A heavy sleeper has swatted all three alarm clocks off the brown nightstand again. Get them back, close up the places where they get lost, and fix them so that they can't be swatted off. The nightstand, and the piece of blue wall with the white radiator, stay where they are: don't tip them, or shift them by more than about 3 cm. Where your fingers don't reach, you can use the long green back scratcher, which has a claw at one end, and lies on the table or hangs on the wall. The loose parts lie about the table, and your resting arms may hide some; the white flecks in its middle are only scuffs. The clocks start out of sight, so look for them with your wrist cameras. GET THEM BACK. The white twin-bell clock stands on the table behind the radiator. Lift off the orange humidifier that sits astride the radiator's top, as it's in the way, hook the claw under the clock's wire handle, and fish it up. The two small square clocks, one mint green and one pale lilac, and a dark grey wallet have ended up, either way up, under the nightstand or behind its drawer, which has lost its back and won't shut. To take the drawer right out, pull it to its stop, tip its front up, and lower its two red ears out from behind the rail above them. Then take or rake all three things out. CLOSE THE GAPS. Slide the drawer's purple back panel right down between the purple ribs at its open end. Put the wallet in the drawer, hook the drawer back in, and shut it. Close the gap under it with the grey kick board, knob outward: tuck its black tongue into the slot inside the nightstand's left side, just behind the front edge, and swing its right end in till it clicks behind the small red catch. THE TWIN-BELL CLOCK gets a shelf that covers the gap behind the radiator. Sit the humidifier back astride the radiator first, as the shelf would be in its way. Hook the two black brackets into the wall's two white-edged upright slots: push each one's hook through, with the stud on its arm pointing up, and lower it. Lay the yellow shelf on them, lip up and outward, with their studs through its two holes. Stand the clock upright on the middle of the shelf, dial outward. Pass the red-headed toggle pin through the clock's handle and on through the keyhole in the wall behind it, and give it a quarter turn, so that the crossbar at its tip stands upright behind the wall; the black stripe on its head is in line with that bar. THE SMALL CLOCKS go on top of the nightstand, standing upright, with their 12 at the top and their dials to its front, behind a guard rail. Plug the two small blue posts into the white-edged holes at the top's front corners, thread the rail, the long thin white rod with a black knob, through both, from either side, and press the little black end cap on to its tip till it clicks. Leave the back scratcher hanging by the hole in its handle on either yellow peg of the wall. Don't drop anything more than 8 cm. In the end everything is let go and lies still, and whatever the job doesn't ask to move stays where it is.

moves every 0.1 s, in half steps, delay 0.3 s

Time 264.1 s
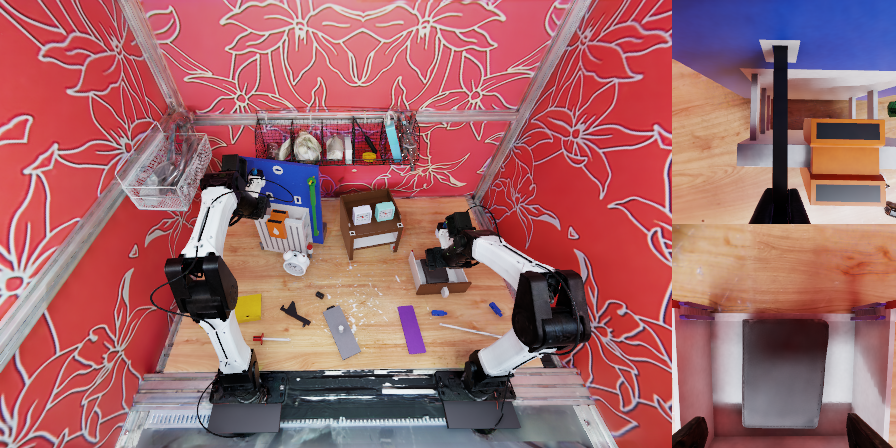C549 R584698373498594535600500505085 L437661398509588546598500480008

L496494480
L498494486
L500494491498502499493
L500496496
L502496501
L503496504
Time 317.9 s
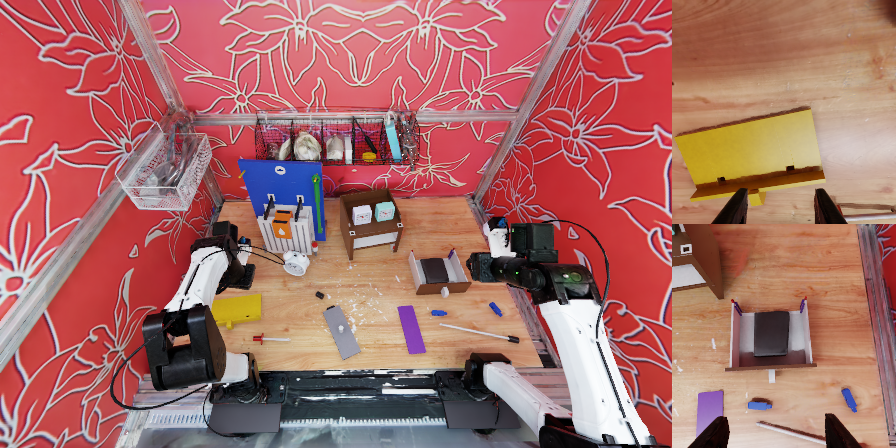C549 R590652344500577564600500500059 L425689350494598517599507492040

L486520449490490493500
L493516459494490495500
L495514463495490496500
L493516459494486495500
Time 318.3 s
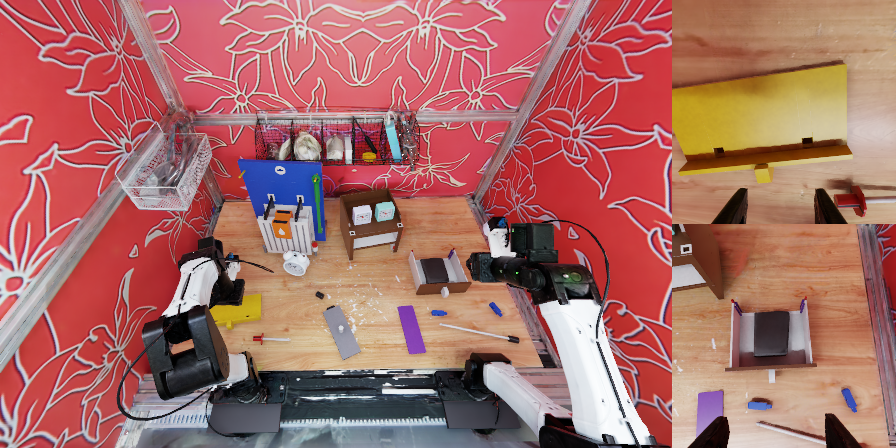C549 R590652344500577564600500500059 L418697338497600506600503501040

L495512463494488495500
L497508470495490496500
L500508471495492496500
L502506472495492496500
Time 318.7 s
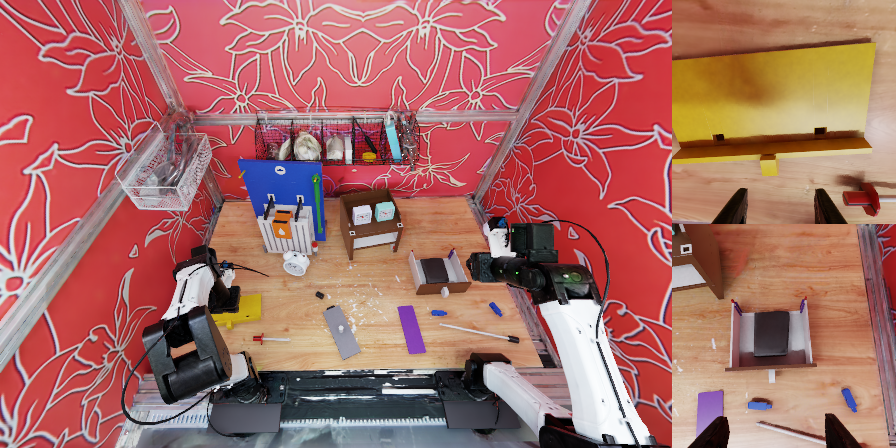C549 R590652344500577564600500500059 L415700333498600503600502507040

L502506472495492496500
L502506472495492496500
L503504475497494496500
L506502478497496496500
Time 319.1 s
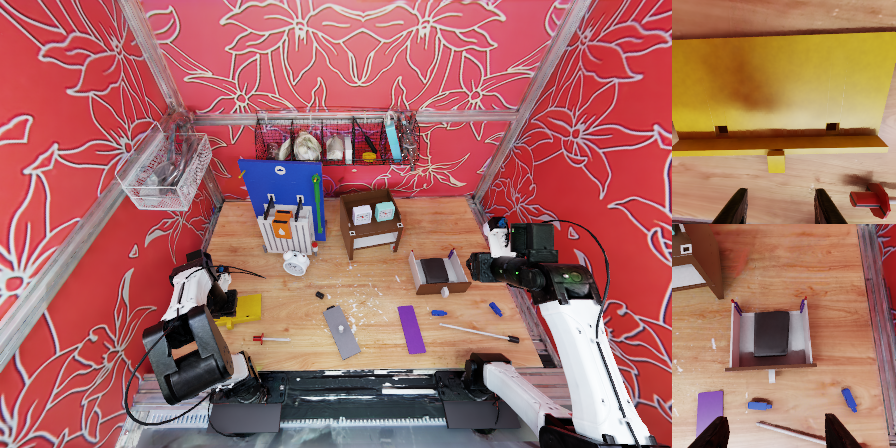C549 R590652344500577564600500500059 L414701331498600502599501511040

L508498484
L509496485
L509496485
L509496485
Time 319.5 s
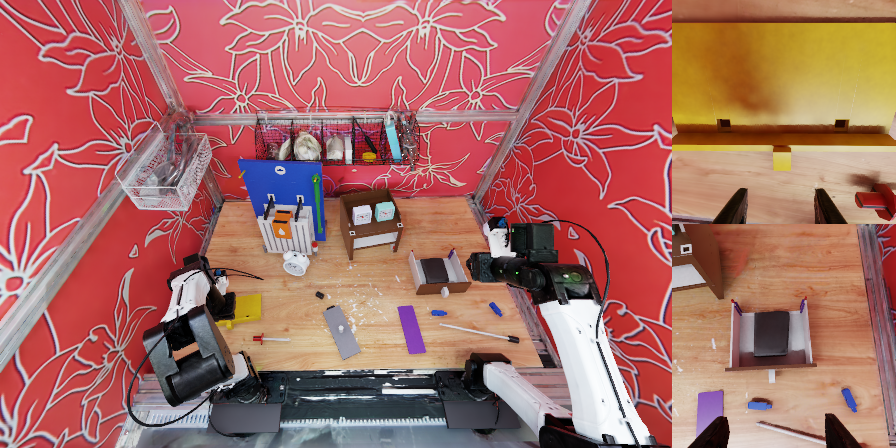C549 R590652344500577564600500500059 L413703329499600501599501515040

L509498485
L510500487495500496500
L507502490
L505500494
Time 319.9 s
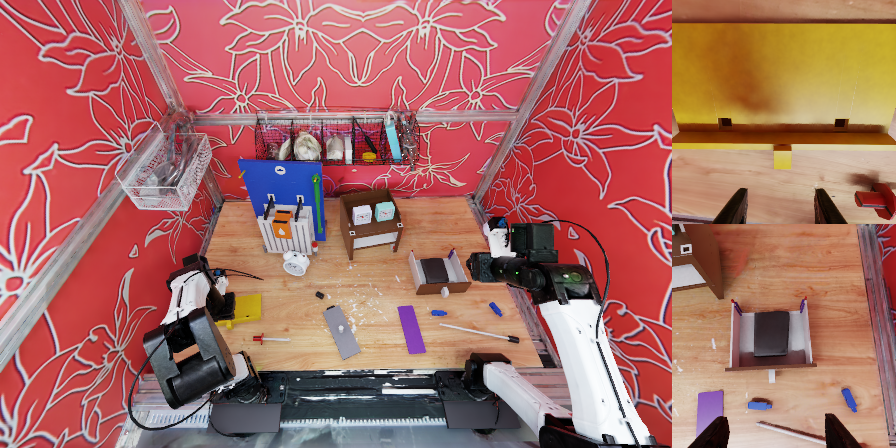C549 R590652344500577564600500500059 L413702329499600502599501515040

hold
hold
hold
hold
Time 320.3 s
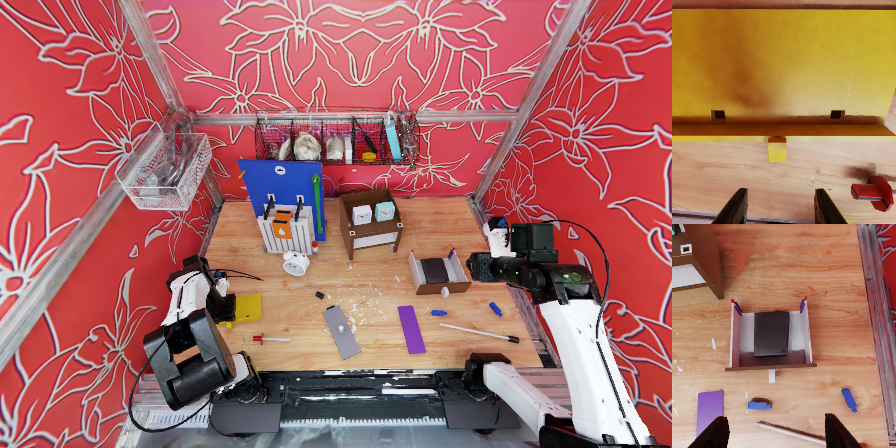C549 R590652344500577564600500500059 L414702328500600500599500515040

hold
L498508499516500503500
L497516496532500506500
L495520497545500508500
L489516510555502510500
L482522529558504514500
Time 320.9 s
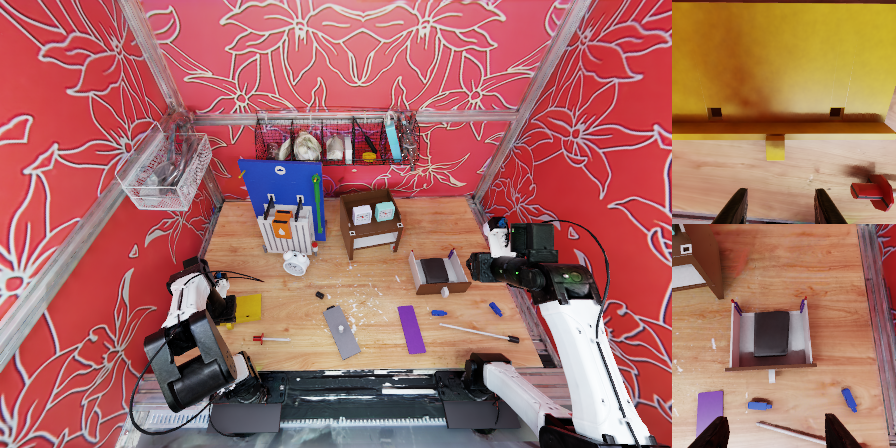C549 R590652344500577564600500500059 L414703326501600502599499516040

L478524538557506516500
L478514543544506514500
L480508543531506510500
L482504542521508508500
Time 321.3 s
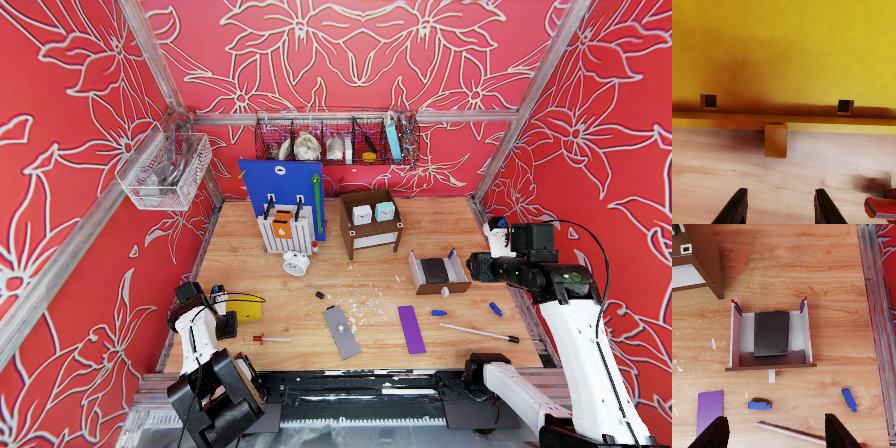C549 R590652344500577564600500500059 L415709322497597524598498519040

L488508534513506506500
L492510527509504504500
L493510525509504504500
L493510523507502503500
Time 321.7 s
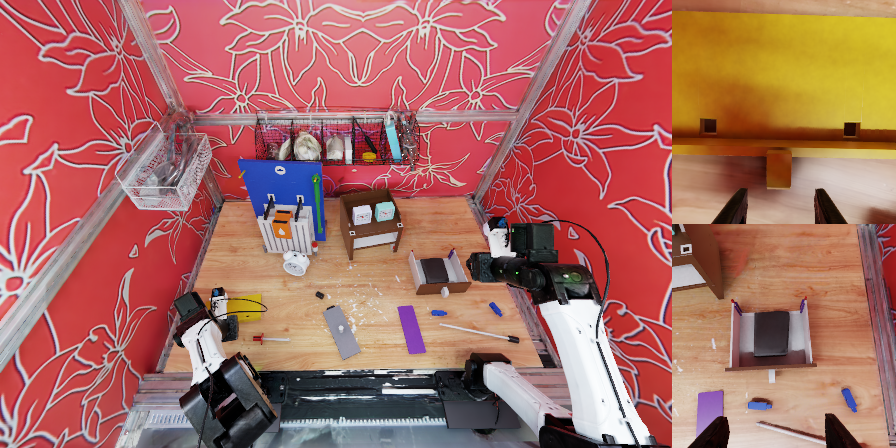C549 R590652344500577564600500500059 L414712325495593536599499517040

L493510523507502503500
L494506522507502503500
L492500521507502503500
L493496519507500503500
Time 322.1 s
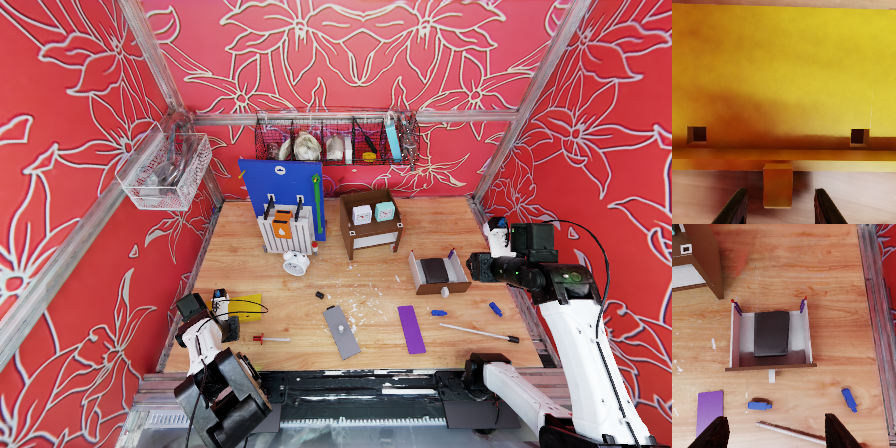C549 R590652344500577564600500500059 L414715326496593535599498516040

L494494517505500503500
L494494517505500503500
L495494515505500503500
L493494514505500503500
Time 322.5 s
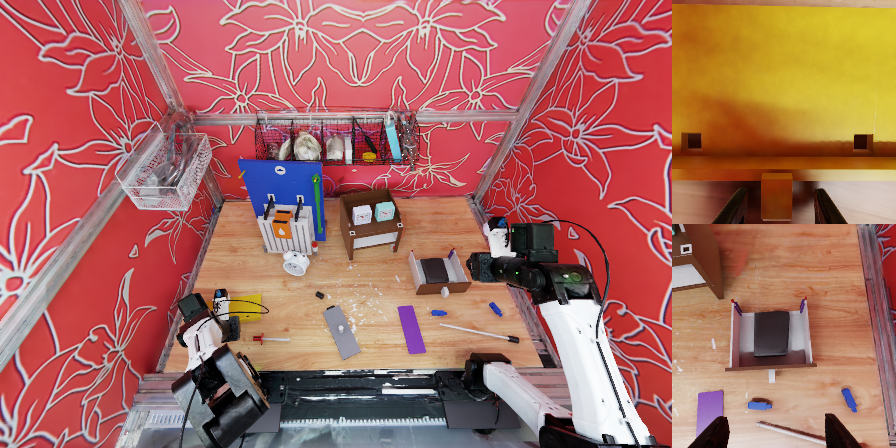C549 R590652344500577564600500500059 L414716326496593536599499516040

L495494511
L497496507
L497498505
L498498504
